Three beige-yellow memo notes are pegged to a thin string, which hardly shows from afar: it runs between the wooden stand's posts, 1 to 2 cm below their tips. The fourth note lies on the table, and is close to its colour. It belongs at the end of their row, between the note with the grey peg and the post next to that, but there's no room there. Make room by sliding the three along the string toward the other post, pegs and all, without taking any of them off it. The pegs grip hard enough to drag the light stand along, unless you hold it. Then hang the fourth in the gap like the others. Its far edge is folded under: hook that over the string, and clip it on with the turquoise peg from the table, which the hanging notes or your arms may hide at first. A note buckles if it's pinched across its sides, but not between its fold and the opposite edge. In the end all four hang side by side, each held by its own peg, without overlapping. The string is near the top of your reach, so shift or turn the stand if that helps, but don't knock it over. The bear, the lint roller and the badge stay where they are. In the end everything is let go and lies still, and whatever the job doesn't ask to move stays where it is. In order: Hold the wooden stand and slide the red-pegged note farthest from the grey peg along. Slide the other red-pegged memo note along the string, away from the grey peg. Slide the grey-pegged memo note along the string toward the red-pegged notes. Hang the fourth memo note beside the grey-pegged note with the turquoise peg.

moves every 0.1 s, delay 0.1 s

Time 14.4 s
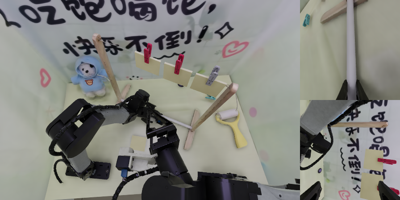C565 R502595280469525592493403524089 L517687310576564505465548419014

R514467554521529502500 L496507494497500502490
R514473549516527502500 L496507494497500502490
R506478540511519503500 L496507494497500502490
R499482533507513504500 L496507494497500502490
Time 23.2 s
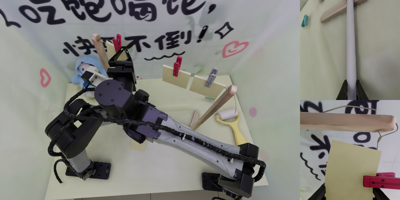C565 R483586326503501600498400501064 L516687310576565503464547420014

R483498507500495500490 L499507497
R485499506500495501490 L499508497498498502490
R487500506501495502490 L499509497498498502490
R494498504501499502490 L499509497498499502490
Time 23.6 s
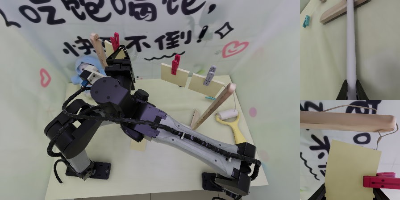C565 R482585327503502600496400502064 L516686310577564504464547419014

R500497502501502502490 L499509497498499502490
R501496502501502502514 L499510497498499502490
R502496502501503502513 L499509497498499502490
R504496501501503502520 L499509497498499502490
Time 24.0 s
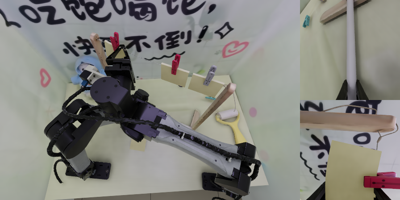C565 R482585327503502600496400502071 L516686310577564504464547419014

R505496500501504503511 L499509497498499502490
R511496494501504503506 L499509497498499502490
R518496487501504503500 L499509497498499502490
R534498475501504503500 L499509497498499502490
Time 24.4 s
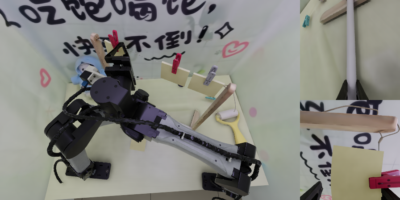C565 R482586326502502600495400502086 L516687310577564503464547419014

R547495466502504504500 L499508497498498502490
R563490462503507506500 L499507498
R576485463504511508500 L499506498
R579484463504513508500 L499506498
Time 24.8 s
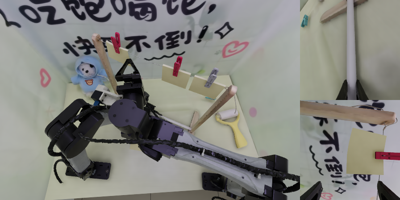C565 R490591314494504600490401503086 L516687309576565503464547420014

R580482462504514509500 L498506499
R583479463504515510500 L498506499
R591475467504518512500 L498506499
R577475481504520512500 L498506499
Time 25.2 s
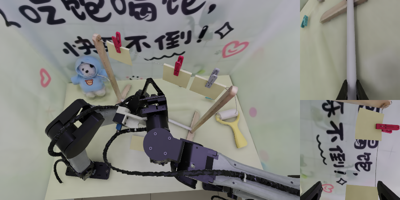C565 R505592300488504599487401503086 L516687309576565503463547420014

R558478493503521511500 L498506499
R541485503502520509500 L498506499498498502490
R534491505502519507500 L498506499
R533490505502519508500 L498506499
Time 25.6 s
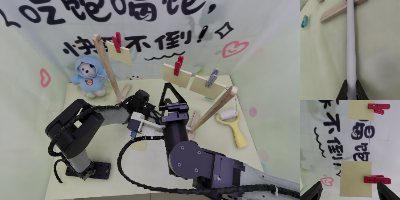C565 R513589296489503599490400502086 L516687309576565503463547420014

R533489505502519508500 L498506499
R531489504502518508500 L498506499
R527490503502515508500 L498506499
R524490502502513506500 L498506499
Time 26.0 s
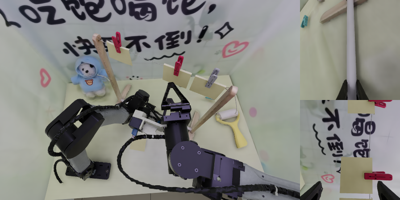C565 R516588296496502600493400501086 L516687309576565503463547420014

R520492502501510505500 L498506499
R516494501501508503500 L498506499
R511495500501505502500 L498506499
R507495499501503501500 L498506499
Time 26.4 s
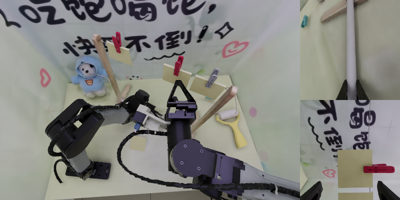C565 R520587297504501600497400501086 L516687309576565503463547420014

R504496499 L498506499
R501498499 L498506499
L498506499
L498506499
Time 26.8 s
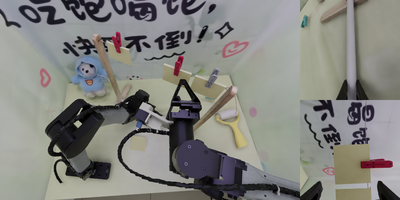C565 R521586296506500600499400500086 L516687309576565503463547420014

L498506499
L498506499
L498506499
L498506499
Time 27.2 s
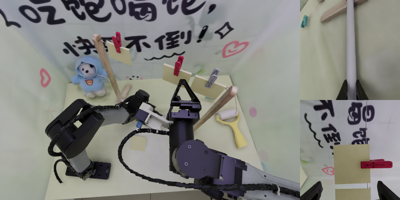C565 R521586296506500600498400500086 L516687309576565503463547420014

L498506499
L498506499
R497498508499497500500 L498506499
R496495515499494500500 L498506499
R503495522499497500500 L498506499
R508500525499499499500 L498506499
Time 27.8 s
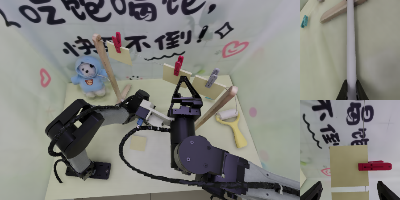C565 R522584299505500600499400500086 L516687309576565503463547420014

R506504519499500499500 L498506499
R502505513 L498506499
R495505507499499499490 L498506499
R492505505499499499490 L498506499
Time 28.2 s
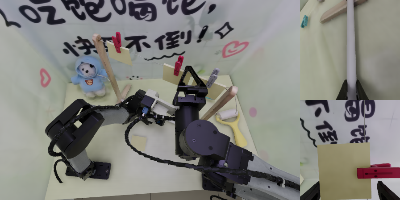C565 R525583304506500600499400500084 L516687309576565503463547420014

R492505505499499499476 L498506499
R492505505499499499481 L498506499
R480509505498495497490 L498506499
R466514506497491495491 L498506499
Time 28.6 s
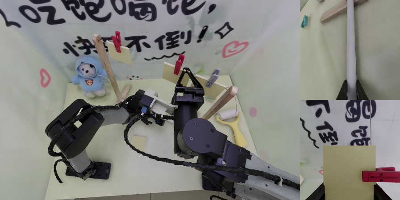C565 R525584305506500600498400500068 L516687309576565503463547420014

R456514511497491495491 L498506499
R445517515497490495490 L498506499
R434519519497488494490 L498507499499498502490
R432520520497487494490 L498507499
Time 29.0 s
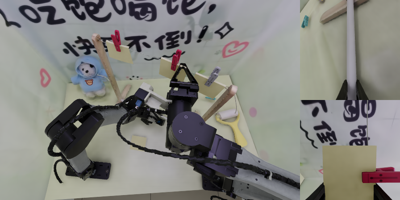C565 R520583308511500599498400500068 L516687309576565503464547420014

R435516518498487496490 L498507499
R438511517498487497490 L498507499498498502490
R446514512498487496490 L498507499498498502490
R461515506498488495490 L498507499
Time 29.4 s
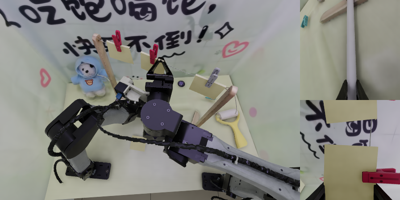C565 R508584314510500600498400501068 L516687309576565503463547420014

R471515501498489495490 L498507499498498502490
R473514500498489495490 L498506499498498502490
R481509502499493498490 L498506499
R490503503500497500490 L498506499498498501490
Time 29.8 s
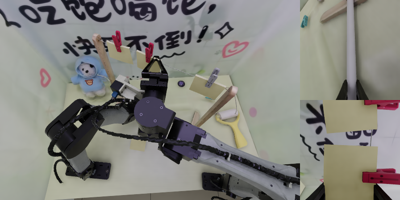C565 R506584315509500600498400501068 L516687309576565503463547420014

R490503503500497500490 L498506499498498501490
R489504503499496499490 L498506499498498501490
R489505503499496499490 L498506499498498502490
R490506503499496499490 L498506499498498502490
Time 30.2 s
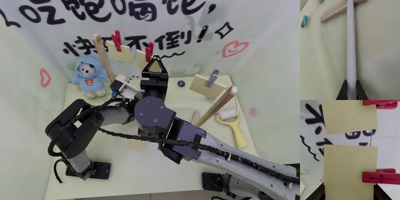C565 R506584315509500600499400500068 L516687309576565503463547420014

R489507503499496498490 L498506499498498502490
R489507503499496498490 L498506499498498502490
R490506503499496498490 L498506499498498501490
R490506502499496499490 L498506499498498501490
R489506501499496499490 L498506499498498502490
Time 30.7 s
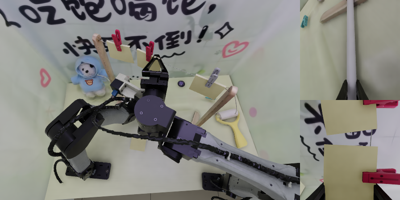C565 R506584316510500599499400500068 L516687309576565503463547420014

R489506500499496498490 L498506499498498502490
R489506500499496498490 L498506499498498501490
R490506500499496498490 L498506499498498502490
R490506500499496498490 L498506499498498502490
R490506500499496498490 L498506499498498502490
R481512497498491495490 L498506499498498501490
R473519495497486493490 L498506499498498501490
R473519495497486493490 L498506499498498502490
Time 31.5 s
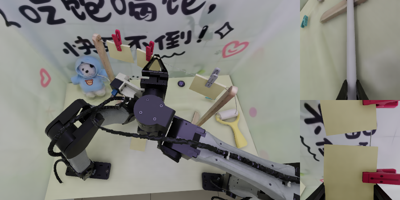C565 R506584316510500599499400500068 L516687309576565503463547420014

R474518495497486493490 L498506499498498502490
R478516495498489494490 L498506499498498502490
R482514496498491494490 L498506499498498501490
R483514496498491494490 L498506499498498501490
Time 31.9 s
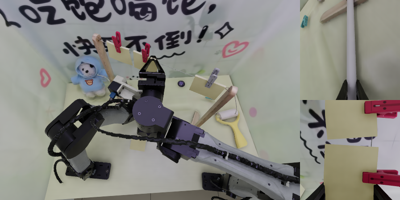C565 R504585316506501600498400501068 L516687309576565503463547420014

R483514496498491494490 L498506499498498502490
R483514496498491494490 L498506499498498502490
R483514496498491495490 L498506499498498502490
R483514496498491495490 L498506499498498502490
R483514496498491495490 L498506499498498501490
R483513496498491495490 L498506499498498501490
R483513496498491495490 L498506499498498502490
R483513496498491494490 L498506499498498502490
R483513496498491494490 L498506499498498501490
R483513496498491495490 L498506499498498502490
R483513496498491495490 L498506499498498502490
R483513496498491495490 L498506499498498501490
R483513496498491495490 L498506499498498502490
R483513496498491495490 L498506499498498502490
R500500500500500500490 L498506499
L498506499498498502490
L498506499498498501490
L498506499498498501490
R500501499500500499514 L498506499498498501490
R502501498500501499509 L498506499498498502490
R503501498500501499516 L498506499498498501490
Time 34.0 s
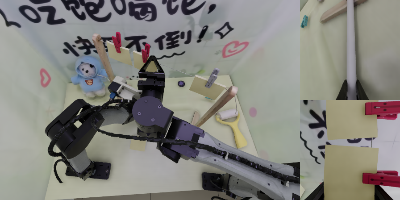C565 R503585316505501600498400501074 L516687309576565503463547420014

R508499497500503500508 L498506499498498501490
R514499491500504500506 L500501501500499500490
R521499486500505500500 L501496503502500498490
R520500477500504500500 L502493504502500498514
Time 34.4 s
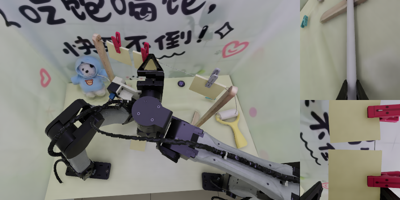C565 R502586316504501600497400501086 L516687309576565503463547420014

R519498471500503501500 L502490505
R511499459499494504500 L503486506502499498513
R504503450496486507500 L502481512503498498500
R505508446491475509500 L502477514504497498518
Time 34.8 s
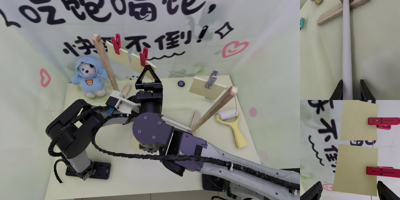C565 R500588306494503600496400503086 L516688307576565500461545420027

R508509449487469511500 L502473516505497498517
R527492460485469515489 L502469516505496497524
R539475468483470519489 L502465519507496496516
R550461475481474523487 L503459521508495495512
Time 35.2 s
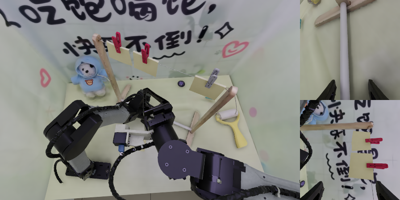C565 R500588290457512589502401515079 L516686305574567496459540418055

R557456481479478524493 L505453523510495494505
R553462483475482523489 L506439522512495492508
R547472481472483521492 L508425521514495490505
R541487483469485517488 L508405520508480487511
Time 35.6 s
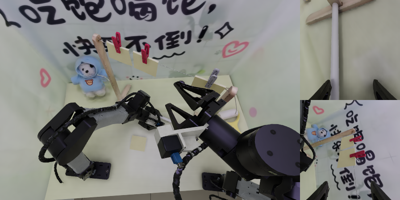C565 R515572286434513574521409535064 L512684301569571491456532416067

R538495486466487515492 L508392521501465486509
R537496489464491515489 L510393517495455481513
R537494490463493516493 L511402512491451476508
R533496492461495517495 L511413510489451472500
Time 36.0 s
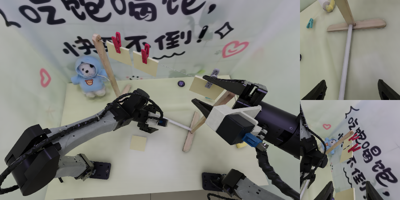C565 R528565286423520561530428562050 L513664296572569504477529407082

R531499493459496517500 L509419511487450469500
R525503496458497517500 L511411515488451463500
R522506499459498517500 L513401517489452458500
R517509501463498516500 L512395519489453453500
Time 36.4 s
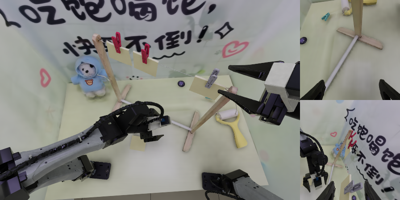C565 R538561289418525551539459583047 L514654288573565520517511402084

R515509502467500514500 L511392520488455450500
R513505501476501511500 L508394521486456448500
R512501502484503508500 L505395522484457447500
R509506501489504504500 L503394523483458445500
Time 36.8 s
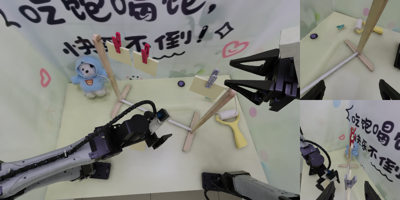C565 R542562293412527540539492592047 L517641285576553537550488414084

R507510501492505502500 L502390524483459443500
R506510500494505500500 L502385524483460440500
R507509500496506499500 L501383522483461438500
R507504499499506498500 L498385522482462437500
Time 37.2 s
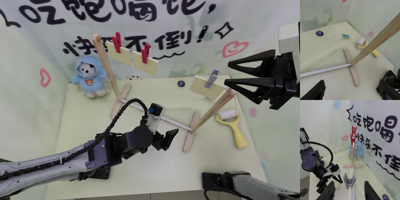C565 R542564294411527536538502593047 L520631284574543552568458440084

R507503500499506498500 L496390522482463437500
R507503500500506497500 L492394523481464436500
R507503500500507497500 L489397524481465436500
R507503500500506497500 L486397523482467435500
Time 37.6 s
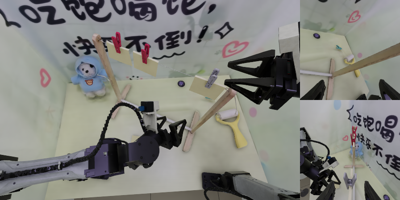C565 R543564294411527536538502592047 L523617285568530567562427470084

R506503500500505498500 L485398522483469436500
R504503502499504498500 L489405519487474441500
R502504503498502499500 L492411518490478446500
R501503503 L499423519493483455500
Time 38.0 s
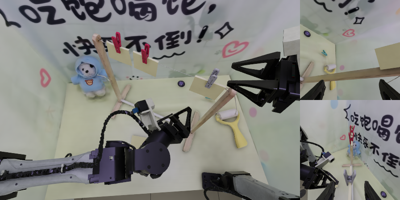C565 R544564293413528540542501591047 L526604287560519578538408494084

R500502502 L504431519496486462500
R500501501 L501437519498489467500
R500501501 L497440517500491470500
L489440516501491472500
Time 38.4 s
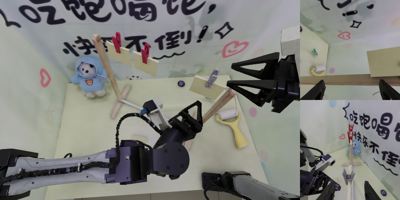C565 R544565294413529541543502590047 L533601288556517581527404501084

L485438514501492472500
L482437514502492472500
L482438514502492472500
L482439514502492473500
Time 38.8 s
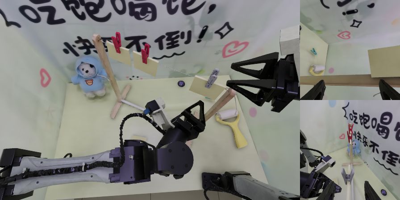C565 R544565294413529541543502590047 L535601289556516581526403502084

L481440514502492473500
L483444512502493475500
L485454509501495479500
L490466504501497484500
